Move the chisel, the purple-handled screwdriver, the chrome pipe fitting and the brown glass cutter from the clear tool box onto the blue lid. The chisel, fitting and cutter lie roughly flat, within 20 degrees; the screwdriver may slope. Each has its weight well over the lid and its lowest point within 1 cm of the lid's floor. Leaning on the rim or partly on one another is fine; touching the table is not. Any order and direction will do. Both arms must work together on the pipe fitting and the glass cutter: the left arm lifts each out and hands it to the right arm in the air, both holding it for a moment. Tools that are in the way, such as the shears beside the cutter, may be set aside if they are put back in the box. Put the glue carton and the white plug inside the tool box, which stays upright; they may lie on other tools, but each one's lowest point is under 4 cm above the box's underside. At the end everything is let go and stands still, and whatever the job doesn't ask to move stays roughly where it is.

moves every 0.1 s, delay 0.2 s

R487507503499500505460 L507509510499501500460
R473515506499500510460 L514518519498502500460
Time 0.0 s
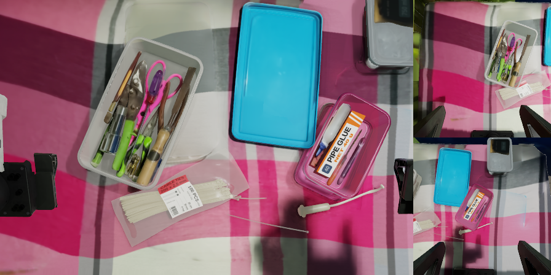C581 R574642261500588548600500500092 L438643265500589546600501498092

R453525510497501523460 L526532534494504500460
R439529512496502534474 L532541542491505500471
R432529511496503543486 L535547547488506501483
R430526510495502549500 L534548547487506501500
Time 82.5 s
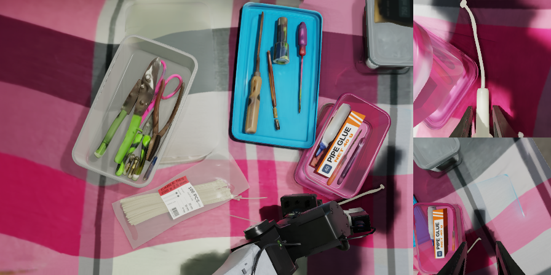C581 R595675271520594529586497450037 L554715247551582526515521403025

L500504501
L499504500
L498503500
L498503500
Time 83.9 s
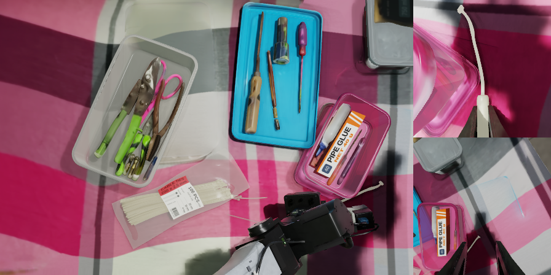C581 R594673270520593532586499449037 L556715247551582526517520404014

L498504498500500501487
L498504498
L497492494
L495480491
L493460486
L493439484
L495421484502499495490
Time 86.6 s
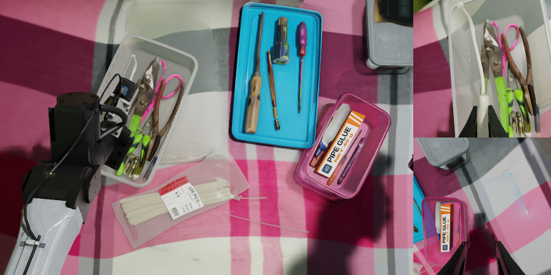C581 R590673269519593533588499452037 L457694288507585552586521454013

R449525485505508497500 L501533499502505498490
R457529489504510497500 L502533494500504498490
R462531493504511496500 L502524495500503498490
R477529499503511497500 L501514497502502498490
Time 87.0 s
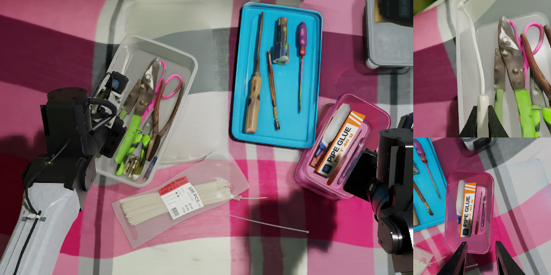C581 R566680264519590539591499457037 L452704294507582556586523455013

R489527504502510497500 L501510498503502498490
R499519504500509497500 L500504498502502499490
R502511501499506497500 L500504495
R503505501500505497500 L500504494
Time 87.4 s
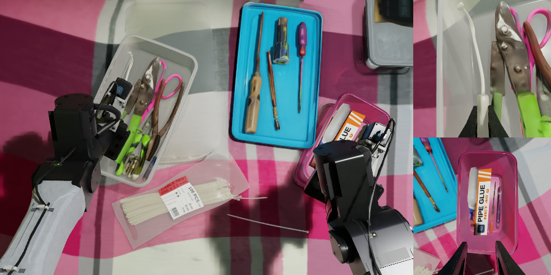C581 R557689264522588541588500453037 L453710294508581558586523455013

R502504501500504497500 L499504494
R502504500500503497500 L499504494
R502504500499502498500 L499504494
R502504500 L499504494
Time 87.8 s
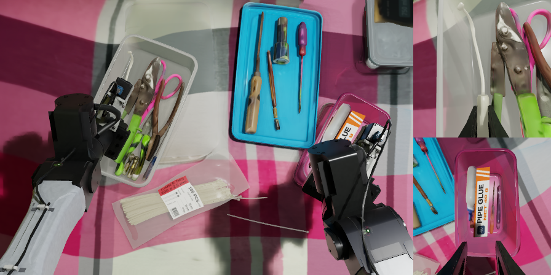C581 R557690264524588541587500451037 L453710295508581558586524455013

R501502500 L499504494
L499504494
L499503494
L499504494
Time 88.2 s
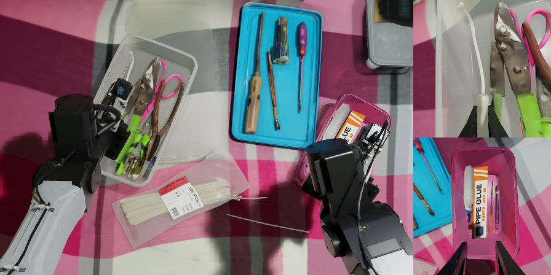C581 R557691264526588540586498449037 L453710295508581558586524454013

L499504494
L499503494
R502511506500501500500 L499503494499500499514
R505522511 L499503494499500499510
R508531511 L501487499499500499507
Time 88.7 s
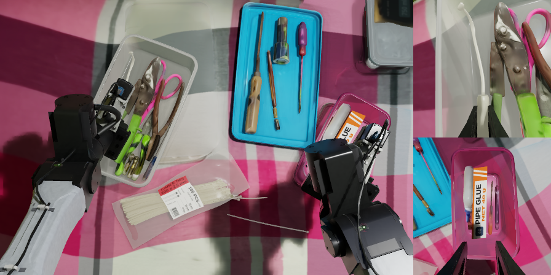C581 R557691264526588541586498449037 L453710295509581558585524454014

R511532508 L503473502
R509527506 L507447505
R507522505 L511422511504499500500
R505518503 L498405511512499500500
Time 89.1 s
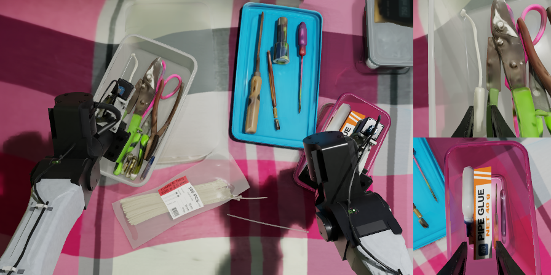C581 R559700269527587541585499447037 L453710292509585551585520452023

R505516503 L485400505516499499500
R503511501 L463423483514499499500
R502507499 L448443470512500499500
R500503499 L450458468511503500500
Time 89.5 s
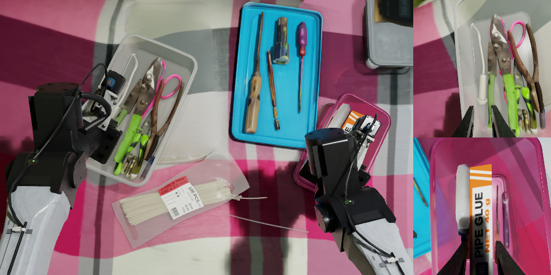C581 R560705271528587541585498447037 L451692288508587549586518453023

R500502500 L460470468508506500500
R500502500 L477478476507508500500
R500502500 L488480481507508501500
L499481490507508501500
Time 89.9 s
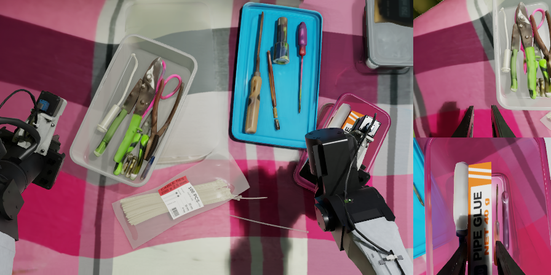C581 R560706270528587540585497447037 L431683278506585552589519459023

L504481496507506501500
L505483499507505501500
L505484499506503500500
L504484499506502500500
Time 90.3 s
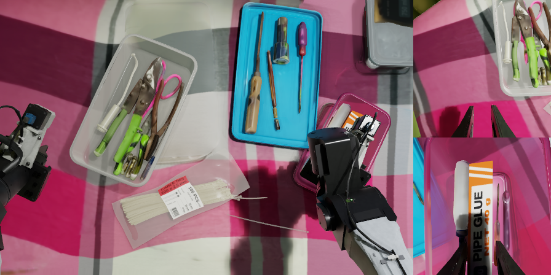C581 R560706270526588540586498449037 L429682275509584553587519455023

L504484499506502500500
L503486499505501500500
L502492499
L501497500
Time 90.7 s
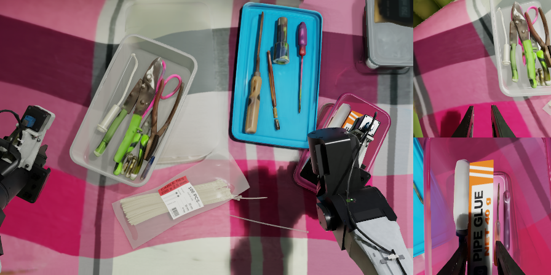C581 R560706270526588540586498449037 L429679275510582556586521454023

hold
hold
hold
R501500500500501500481
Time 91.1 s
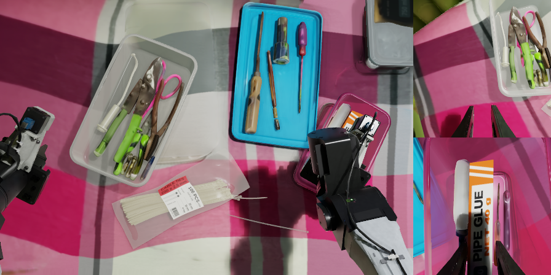C581 R560706270526588540586498449037 L430678274510581557586522454023

R501500500500501500481
R501500500500501500491
R501500500500501500493
R500500500500501500493
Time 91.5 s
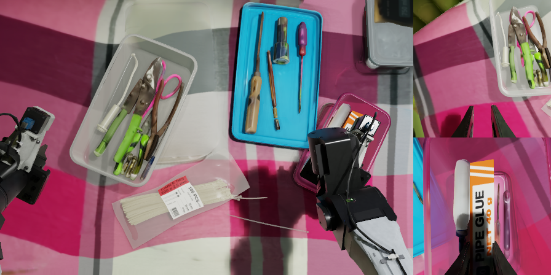C581 R560706270526588540586498449026 L430678274510581557586522454023

R500500500500501500493
R500487505
R500475511
R491462516
R481452522505500501490
R467446522506500501490
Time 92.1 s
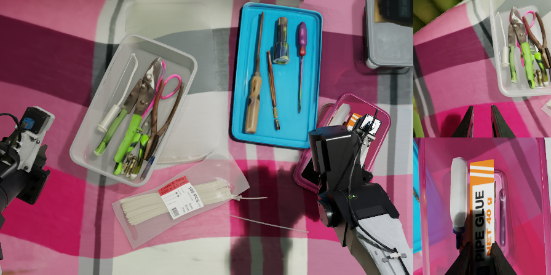C581 R561704270527589536586495449026 L430678274510581557586522454023

R456445521507499501490
R441459517508499503504
R432473512508499504500
R425486512507499505490
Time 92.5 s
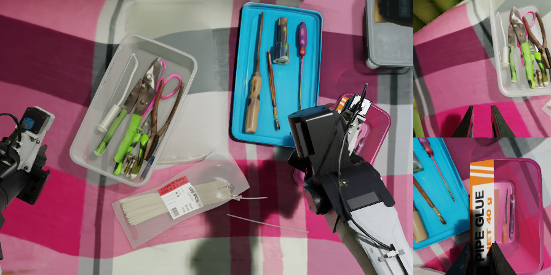C581 R550690275525589537587496452026 L430678274510581557586522454023

R422490517507499506490
R421489521507499506504
R420489522507498506500
R419489522507498507490
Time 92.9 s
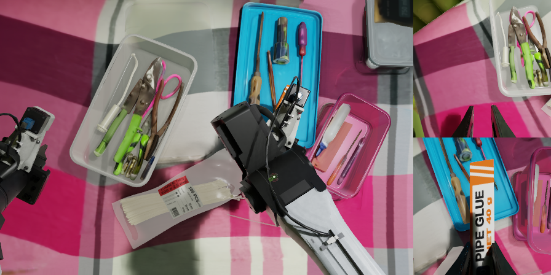C581 R528689278520589541590500457026 L430678274510581557586522454023

R419489521507497507490
R422490520506498506504
R423490519505498506500
R434496517505498505500
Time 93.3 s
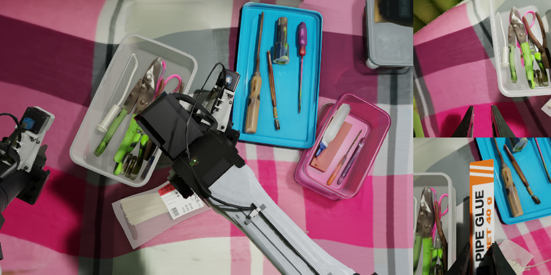C581 R498690286511589545593507463026 L430678274510581557586522454023

R444501514505499505490
R465515508504500503490
R480526504504500502504
R491526501503501501500
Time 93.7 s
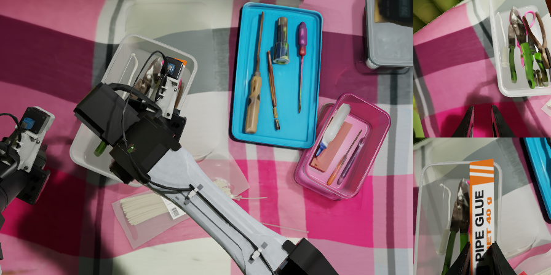C581 R477693291506588547593512466026 L430678274510581557586522454023

R499527497
R499522497501500498490
R498519497
R498512497501500498504
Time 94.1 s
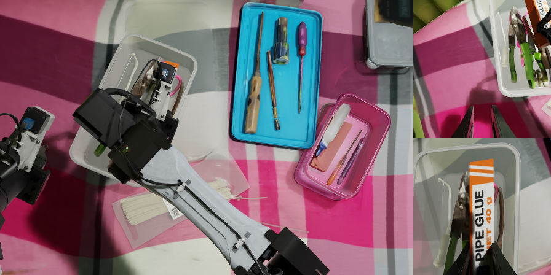C581 R474702293504587549593515466026 L430678274510581557586522454023

R498506497
R498501498
R498500498502500499490
R497500498
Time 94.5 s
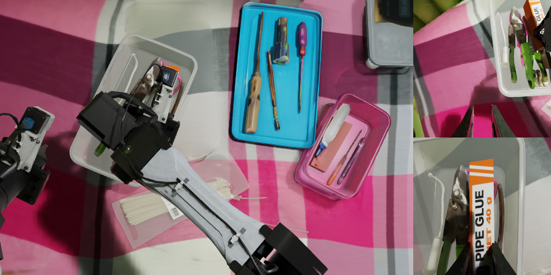C581 R474706292504588548593514466026 L430678274510581557586522454023

R497499498502500499504
R498499498
R498499498
R499500499501500500490
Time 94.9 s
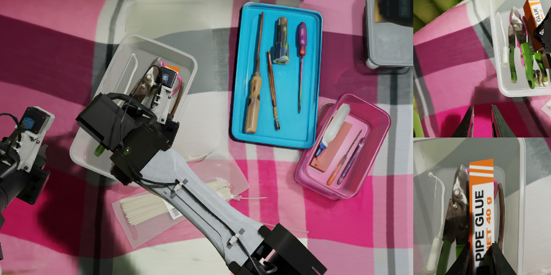C581 R474706292505587549593514466026 L430678274510581557586522454023

hold
R500500499500500500504
hold
hold
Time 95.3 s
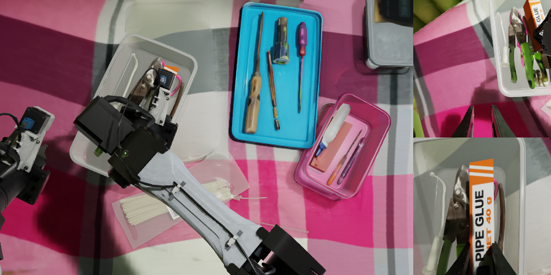C581 R474706292506586550593513466025 L430678274510581557586522454023

R500500499499500501514
R500500499499500501512
R498485503499500501507
R495470507
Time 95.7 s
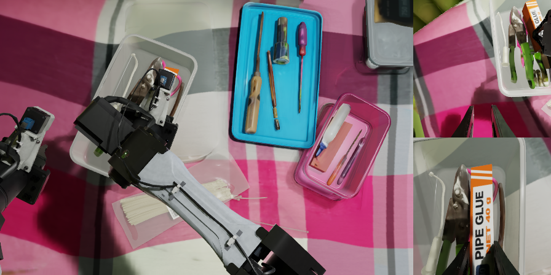C581 R474706292506586550593513466030 L430678274510581557586522454023

R495441509
R496424509502500503500
R509427488503499503500
R521439468503499504500
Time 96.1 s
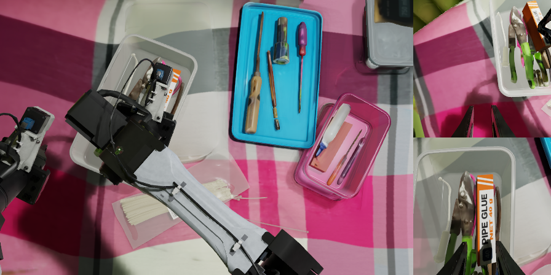C581 R474695291508588548593510466037 L430678274510581557586522454023

R533462453
R531468449502500503500
R525483458503500503500
R522497468503501502500
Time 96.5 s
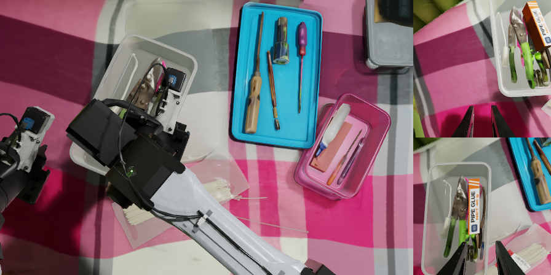C581 R481682284508588547593510466037 L430678274510581557586522454023

R514500483
R508496493
R503489500503501502500
R502486501503501502500
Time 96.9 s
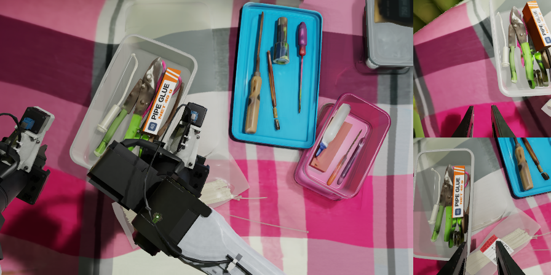C581 R488682271506588547593512466037 L430678274510581557586522454023

R502486501503500502500
R502486501503500502500
R502487501503500501500
R501492501
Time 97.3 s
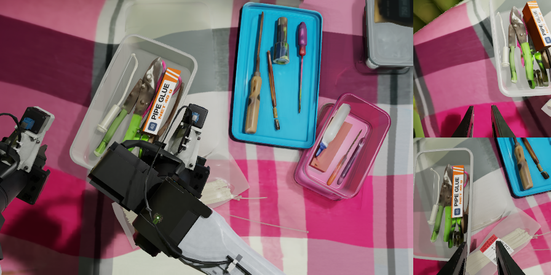C581 R488681270506588548593513466037 L430678274510581557586522454023

R500497501
hold
hold
hold
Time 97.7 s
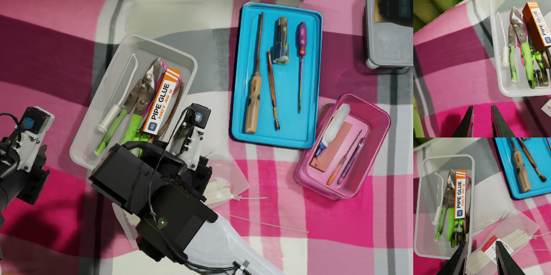C581 R488679271505586550593514466037 L430678274510581557586522454023

hold
hold
hold
hold
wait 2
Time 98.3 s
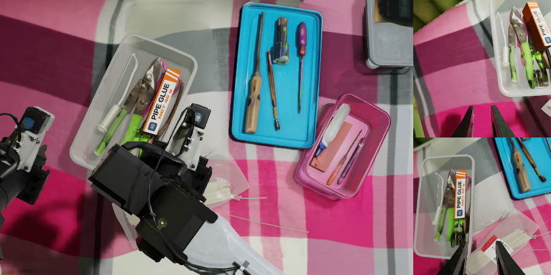C581 R488679271505586550593514466037 L430678274510581557586522454023

hold
hold
hold
hold
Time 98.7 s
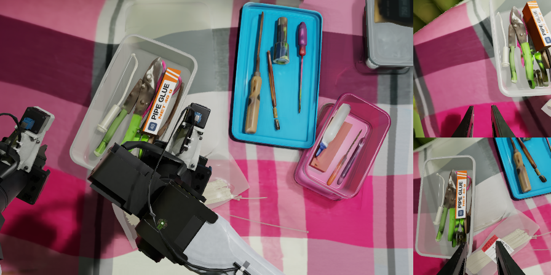C581 R488678271505586550593514466037 L430678274510581557586522454023

done
